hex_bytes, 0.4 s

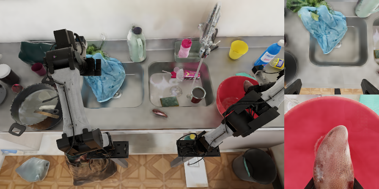R 505 711 371, -8 94 32, 98 2 18, 44. L -240 580 428, -2 87 50, 100 1 2, 95. Camera 1037, -1 89 47, 100 2 0

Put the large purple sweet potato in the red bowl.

7F082E8017F7808826954800800800800800800000
